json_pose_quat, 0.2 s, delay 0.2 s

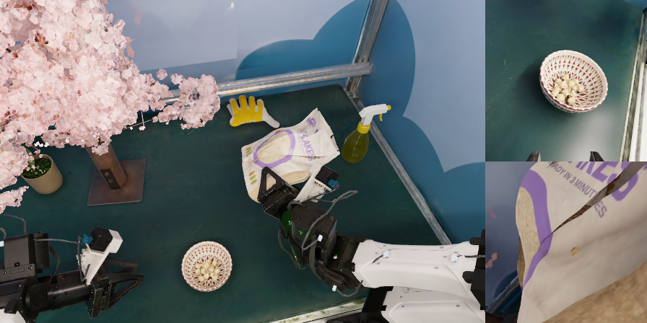R 299 -157 187, 99 5 -11, -6 -64 -76, 67. L 173 164 138, 21 -85 -49, -86 -40 32, 34. Camera -98 11 807, 59 -14 -80, -22 -98 1
{"right": {"position": [0.299, -0.157, 0.187], "rotation": [0.297, -0.684, 0.299, -0.595], "gripper": 0.067}, "left": {"position": [0.173, 0.164, 0.138], "rotation": [0.380, 0.766, -0.395, 0.336], "gripper": 0.034}}

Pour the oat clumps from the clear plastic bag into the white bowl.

{"right": {"position": [0.306, -0.160, 0.267], "rotation": [0.364, -0.545, 0.234, -0.718], "gripper": 0.025}, "left": {"rotation": [0.380, 0.766, -0.396, 0.336]}}
